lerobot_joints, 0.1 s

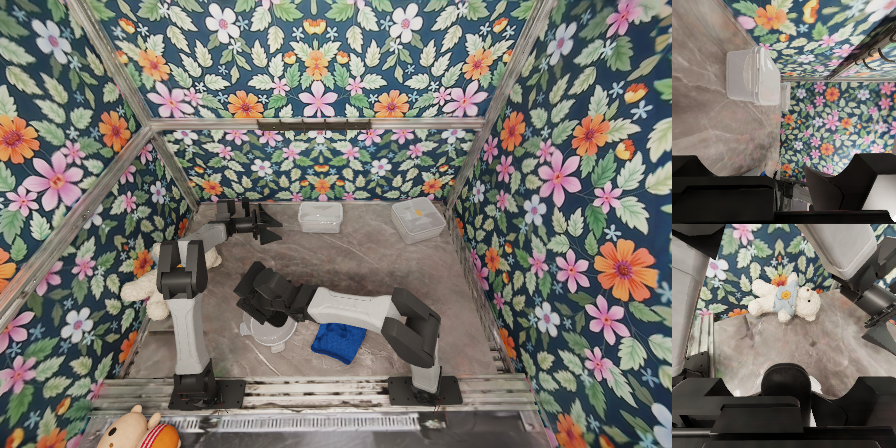R joints 66 108 78 -4 0 0, 213 170 137, 34 76 -56, 91 -41 0, 62. L joints 1 132 95 -6 74 -49, 477 142 140, 22 -96 -19, 6 -18 98, 69. Camera -115 -54 906, 63 -1 -77, -1 -100 0
{"right_j1.pos": 65.9, "right_j2.pos": 107.7, "right_j3.pos": 77.9, "right_j4.pos": -4.2, "right_j5.pos": -0.1, "right_j6.pos": -0.3, "right_grip.pos": 83, "left_j1.pos": 1.4, "left_j2.pos": 132.0, "left_j3.pos": 95.2, "left_j4.pos": -6.0, "left_j5.pos": 74.3, "left_j6.pos": -49.3, "left_grip.pos": 93}

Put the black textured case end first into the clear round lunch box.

{"right_j1.pos": 66.0, "right_j2.pos": 113.3, "right_j3.pos": 83.7, "right_j4.pos": -10.2, "right_j5.pos": -0.2, "right_j6.pos": -0.2, "right_grip.pos": 28, "left_j1.pos": 1.4, "left_j2.pos": 131.5, "left_j3.pos": 95.2, "left_j4.pos": -5.9, "left_j5.pos": 74.3, "left_j6.pos": -49.6, "left_grip.pos": 93}
